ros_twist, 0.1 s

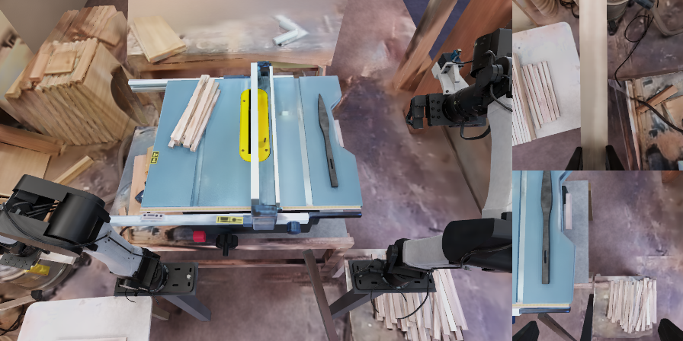R 278 -356 308, 48 -1 -88, 0 -100 1, 95. L 64 639 40, 8 37 -93, 98 -18 1, 19. Camera -180 39 834, 53 1 -85, -1 -100 -1

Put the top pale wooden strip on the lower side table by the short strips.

right_twist: {linear: {x: 0.000, y: 0.000, z: 0.000}, angular: {x: 0.00, y: 0.00, z: 0.00}}
right_gripper: {position: 0.095}
left_twist: {linear: {x: -0.171, y: 0.038, z: -0.217}, angular: {x: -0.01, y: 0.02, z: 0.34}}
left_gripper: {position: 0.000}
